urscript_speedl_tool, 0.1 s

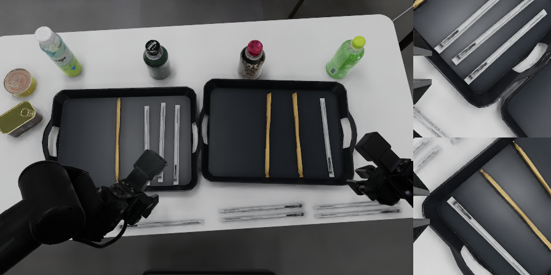R 358 795 113, -22 95 21, 69 0 73, 29. L -146 793 77, 20 95 24, 76 1 -65, 29. Camera 869, -1 96 26, 100 1 0

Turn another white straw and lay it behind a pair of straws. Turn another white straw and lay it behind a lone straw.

speedl(in_tool([0.092, 0.023, 0.031, -0.25, -0.01, 0.69]), a=5) # right
rq_move(184) # right
speedl(in_tool([0.069, -0.077, 0.027, 0.19, 0.00, -0.61]), a=5) # left
rq_move(184) # left
